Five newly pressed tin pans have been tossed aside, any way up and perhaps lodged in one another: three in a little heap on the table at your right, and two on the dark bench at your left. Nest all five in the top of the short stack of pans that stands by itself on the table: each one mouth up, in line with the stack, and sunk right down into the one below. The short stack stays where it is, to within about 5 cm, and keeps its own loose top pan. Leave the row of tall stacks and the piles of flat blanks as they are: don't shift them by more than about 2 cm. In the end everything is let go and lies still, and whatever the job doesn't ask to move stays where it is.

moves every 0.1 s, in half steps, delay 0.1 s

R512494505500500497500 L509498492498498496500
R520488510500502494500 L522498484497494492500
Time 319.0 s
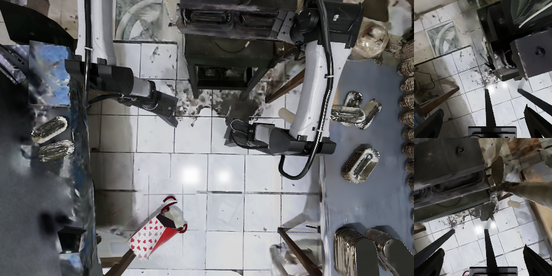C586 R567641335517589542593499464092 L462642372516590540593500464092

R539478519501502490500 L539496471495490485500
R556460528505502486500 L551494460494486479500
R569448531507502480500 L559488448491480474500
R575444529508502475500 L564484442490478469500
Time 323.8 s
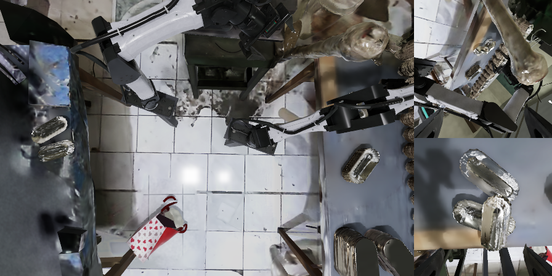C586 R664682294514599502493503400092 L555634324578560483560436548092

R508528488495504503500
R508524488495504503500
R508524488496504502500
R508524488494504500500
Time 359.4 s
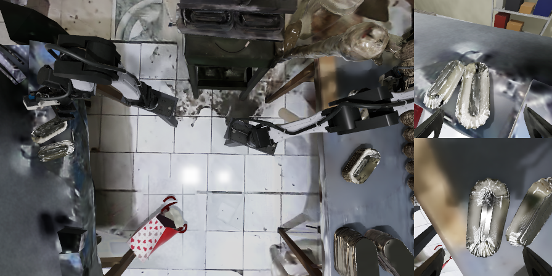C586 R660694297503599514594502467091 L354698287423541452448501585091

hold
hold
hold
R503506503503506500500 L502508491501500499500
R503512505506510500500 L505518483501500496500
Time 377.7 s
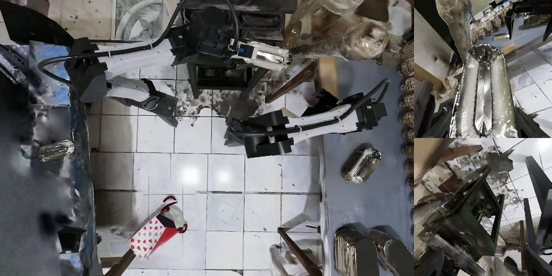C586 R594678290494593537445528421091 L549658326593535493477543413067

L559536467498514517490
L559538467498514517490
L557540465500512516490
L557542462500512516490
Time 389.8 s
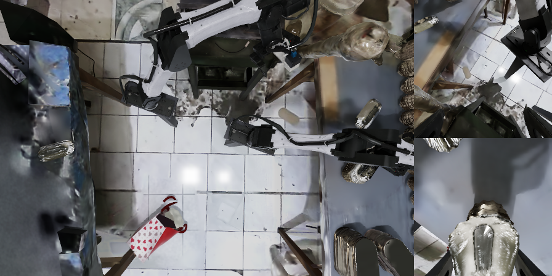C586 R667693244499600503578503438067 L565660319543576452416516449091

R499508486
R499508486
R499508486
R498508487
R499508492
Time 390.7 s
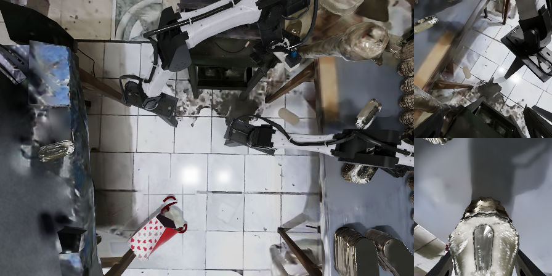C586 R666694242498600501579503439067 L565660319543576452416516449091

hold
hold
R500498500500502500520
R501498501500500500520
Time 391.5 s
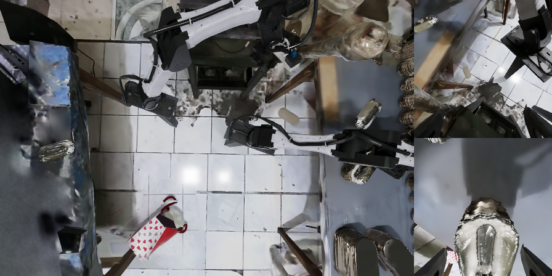C586 R666695242497600501579503439085 L565660319543576452416516449091

R503480500500500497506
R503468500500500497506
R503448500500500494500
R504440498498500490500
R508434509498500485500
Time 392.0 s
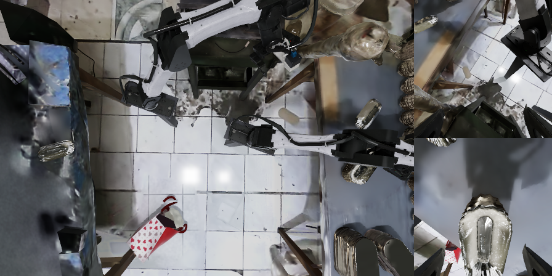C586 R667688242500600500579501439091 L565660319543576452416516449091

R510428519499500480500
R513434546503502481500
R520436568506502478500
R525448592510502480500
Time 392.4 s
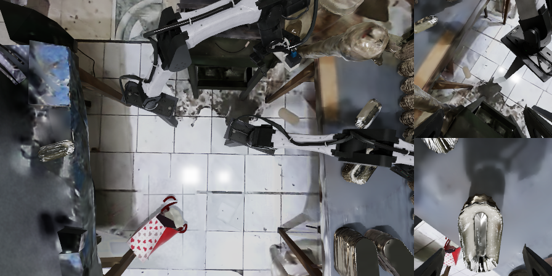C586 R669684244504600500578497437091 L565660319543576452416516449091

R529460603514502481500
R532470600517504481500
R531476597516504482500
R526484598518504486500
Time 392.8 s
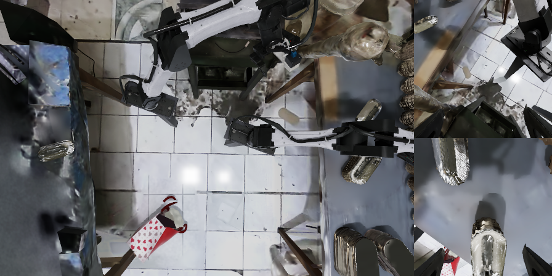C586 R675683257512599504577493437091 L565660319543576452416516449091

R522492599518504489500
R519500599519504490500
R516510600521504494500
R509516599520502499500
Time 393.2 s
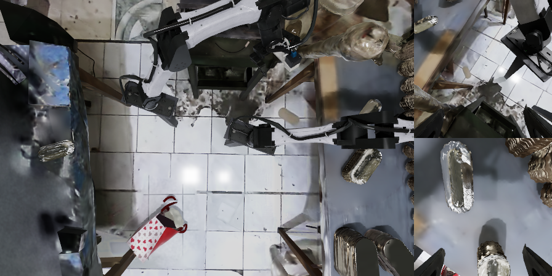C586 R680683270519598510576492436091 L565660319543576452416516449091

R509522599520502499500
R507540594519502503500
R501554586516502509500
R496550565512502511500
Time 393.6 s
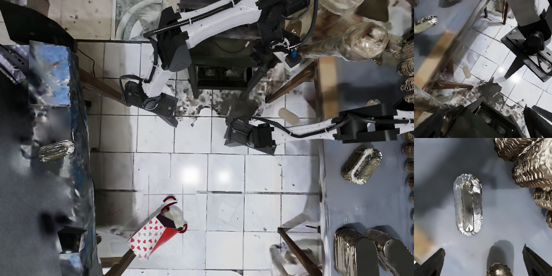C586 R684687284523596517575494434091 L565660319543576452416516449091

R492554549511500512500
R491550537509500511500
R491550532508500509500
R488542529505498510500
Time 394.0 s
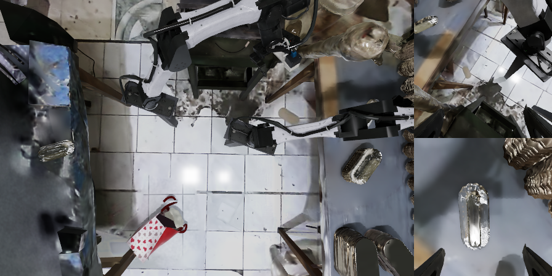C586 R685692286522596519574496433091 L565660319543576452416516449091

R485538529505498510500
R486534528505498510500
R487536526505498510500
R487536526503496508500
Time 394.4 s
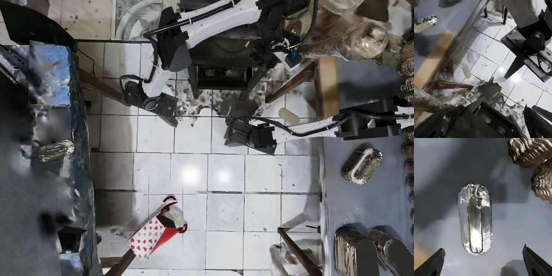C586 R685695287519596519574498433091 L565660319543576452416516449091

R487530526505496507500
R486528525505496507500
R484532524503496508500
R484528524503496508500
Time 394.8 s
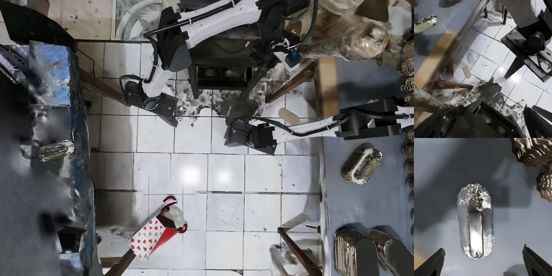C586 R685697287519596519574498433091 L565660319543576452416516449091

R486526522505496507500
R486522522505496507500
R486518522505496507500
R486516522505496507500
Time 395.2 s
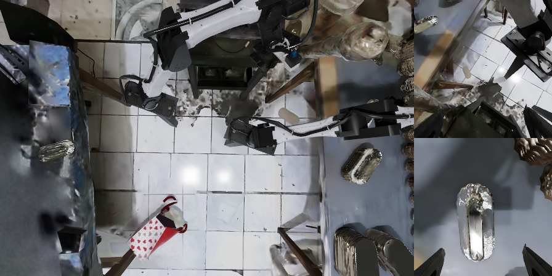C586 R685698288518596519574499433091 L565660319543576452416516449091

R486516522503496505500
R487514521503498505500
R491508513
R498502506
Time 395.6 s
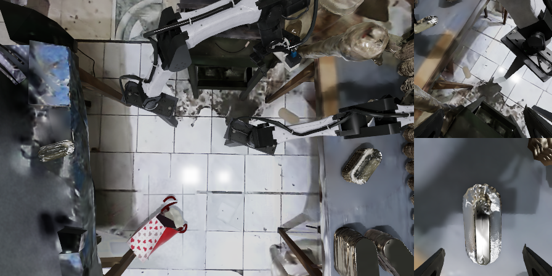C586 R683700290516597520575502434091 L565660319543576452416516449091

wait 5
R501496499
R501496499
R501496499
R501496499
hold
R501496499
hold
R501496499
hold
hold
hold
hold
R504506501
R506516502500498497500
R509534505
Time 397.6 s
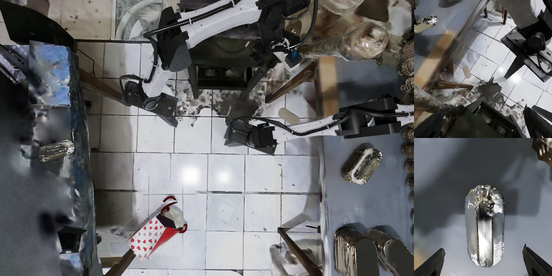C586 R685701291518596521575501434091 L565660319543576452416516449091

R503552508499496501500
R499560510499496504500
R498568511499496507500
R494570513498496509500
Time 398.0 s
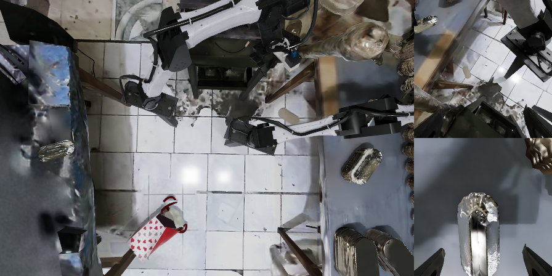C586 R687706291519596521575499434091 L565660319543576452416516449091

R494566516498496509500
R494554513499496507500
R495548512498498506500
R495542509
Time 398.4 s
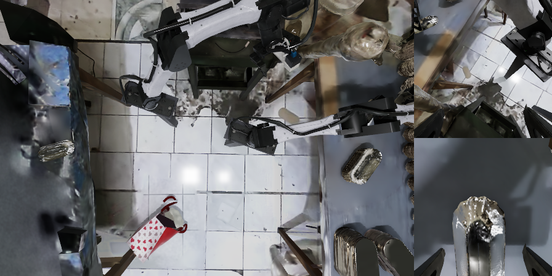C586 R687711293518596521576500434091 L565660319543576452416516449091

R492540509498498506500
R491540508498498506500
R489538506498498506500
R488534505499498507460
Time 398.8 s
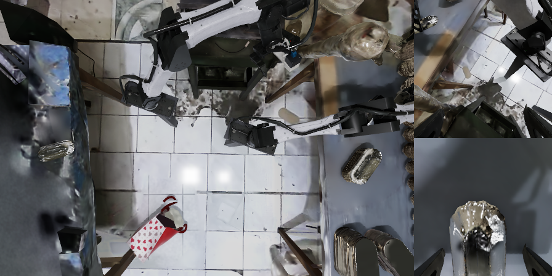C586 R688713293519596521576500435091 L565660319543576452416516449091

R488530505499498507460
R490528505498498506460
R490528505498498506460
R490528505498498506460
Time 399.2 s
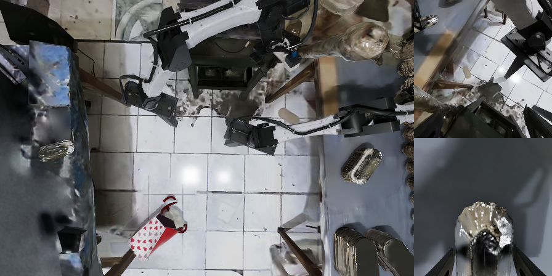C586 R688713293518596521576500435067 L565660319543576452416516449091

R490528505498498506460
R490512505498498506490
R490498505499500507490
R492474503
R495450503
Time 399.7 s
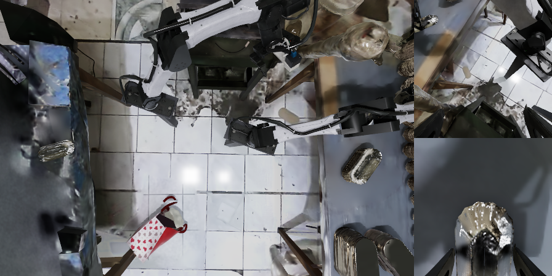C586 R687713293516596521576501435067 L565660319543576452416516449091

R502442504
R514434502502500491490
R521440500502500489490
R520450499502500489490
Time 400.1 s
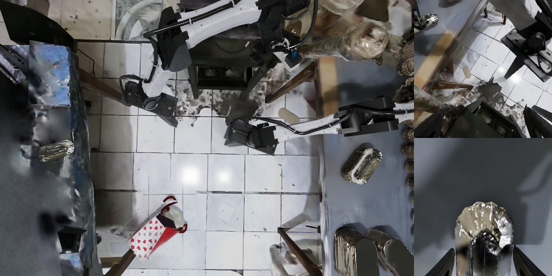C586 R685709294512597520576504436067 L565660319543576452416516449091

R518458500502502489490
R514464499502502491490
R513464498502502491490
R514464499501500490490
R513466498502500491490
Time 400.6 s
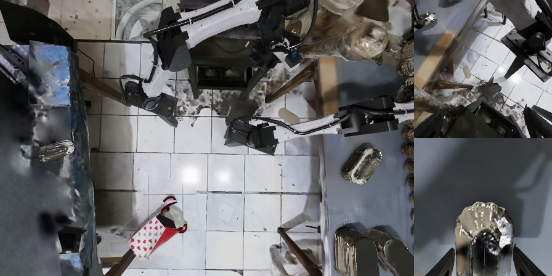C586 R685709294512597520576504436067 L565660319543576452416516449091

R511468499501500493490
R507474498500502494490
R505480497
R503488497
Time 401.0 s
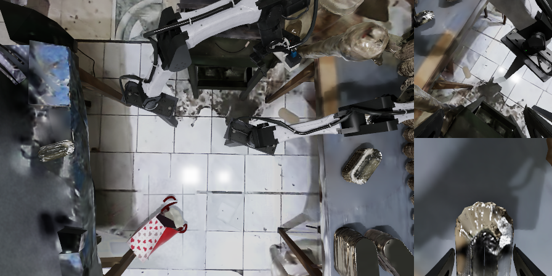C586 R686706294514597521576503436067 L565660319543576452416516449091

R503488497
R503488497
R503488497
R503488497
R501490499
R501494499
hold
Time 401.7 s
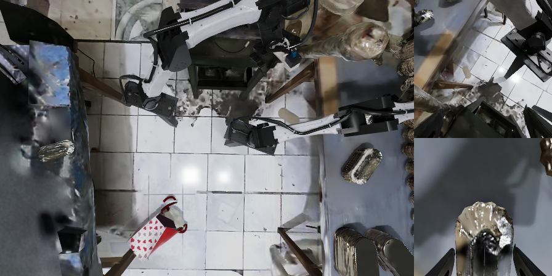C586 R687705294516597520576501435067 L565660319543576452416516449091

hold
hold
R486498501502504504490 L500488497502500494500
R475494502503510508490 L497474495504502490500
R449490503505520515490 L492452491506504481500
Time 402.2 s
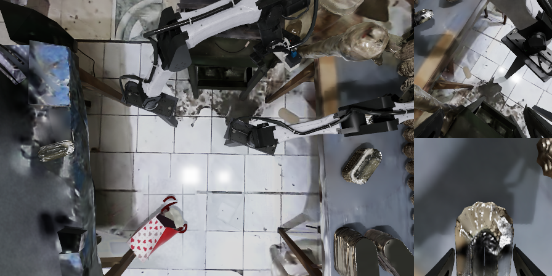C586 R686703294516597520575502434067 L565660319544576453416517449091

R431490506507528522490 L485430484510506474500
R416490511509536526490 L489436477510508474500
R409492516510540531490 L497454470507508477500
R402492520512542532490 L507500471502506491500
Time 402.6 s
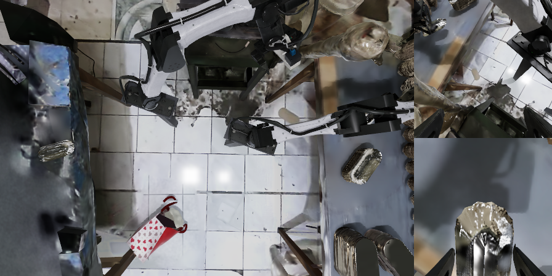C586 R676699293510597520562509422067 L566653320553572456418530451091

R401492522513542530490 L511534470497506503500
R401494522513544530490 L511542470496504507500
R401492522513544530490 L511546475496502507500
R401494522513544530490 L509548478496502510500
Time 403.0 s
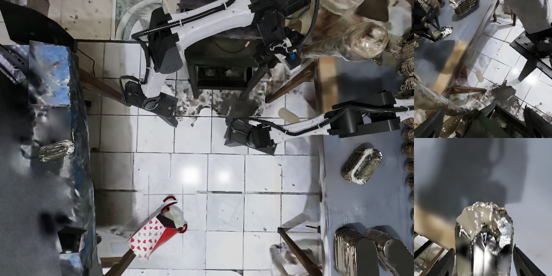C586 R661694294504597522542519411067 L568656317553572455418532453091

R402494520513544530490 L506544481495500512500
R401496519513546530490 L505532483496500510500
R401496519513546530490 L500522484496500507500
R401496522513546530490 L500518484
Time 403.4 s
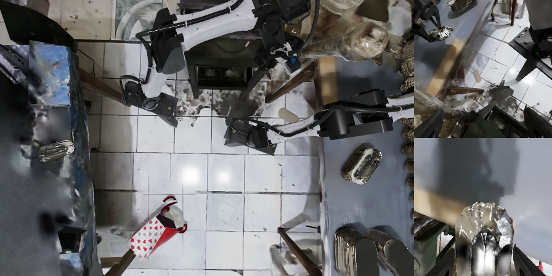C586 R647690295498596527519526405067 L569660317551573454417528452091

R404496522515546529490 L499516486
R402496520515544529490 L499516486
R402496520515546529490 L499516486
R404498522513546530490 L501512487
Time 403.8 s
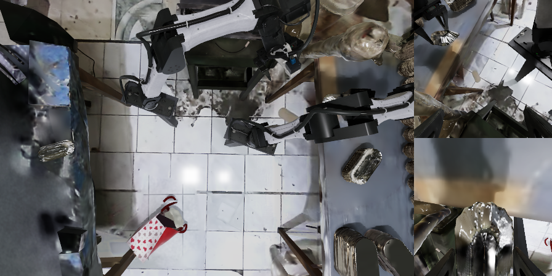C586 R632686296496595532494532406067 L569661316550573454416527452091

R404498522515546532490 L501506493
R405500520515544532490 L500504497
R403500519515544532490
R403500519513544533490
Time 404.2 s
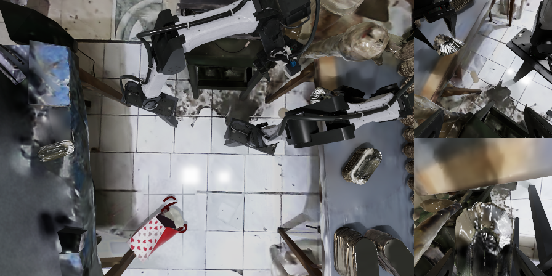C586 R618683298495592539469536412067 L569661315549573453416526452091

R403500519513546533490
R402500517514546536490
R399500515514546539490
R402502515514544539490
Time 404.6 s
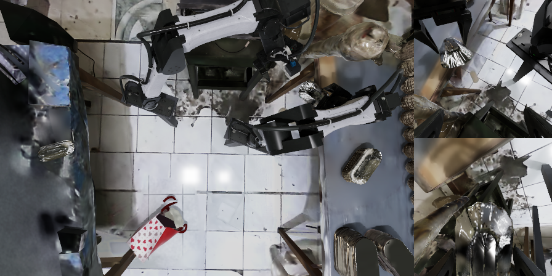C586 R605679299497589546447538424067 L569661315549573453416526452091

R407504514515542537490
R430508513511532533490
R438510512509526532490
R445514510508522531490
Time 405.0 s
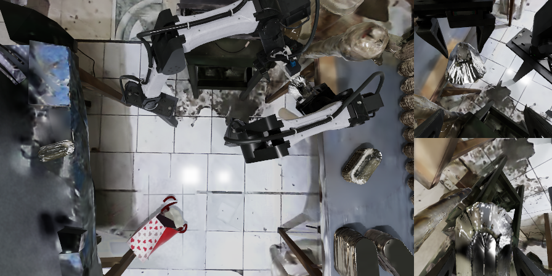C586 R594676300498585552431537438067 L569661315549573453416526452091

R444514509509520529490
R458516508507514525490
R464516508504512525490
R465518506503508524490
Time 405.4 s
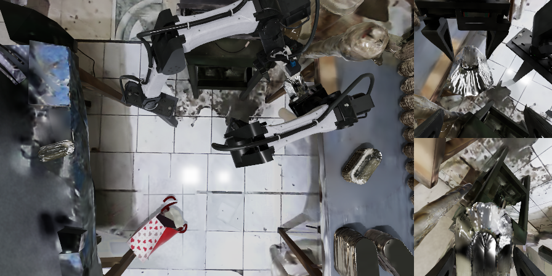C586 R589675301499583556423535446067 L569661315549573453416526452091

R465518506504508522490
R466518505503506521490
R469520505503504521490
R471520506503504521490
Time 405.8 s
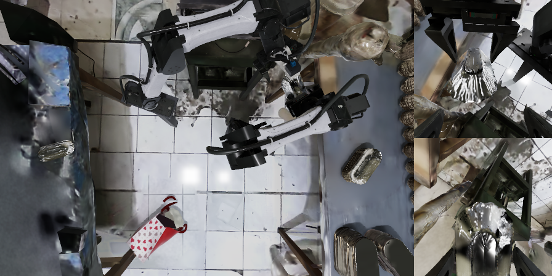C586 R585675301499582558420534451067 L569661315549573453416526452091

R469518505503504521490
R472518505501504520490
R478520504501502517490
R482522505500500518490
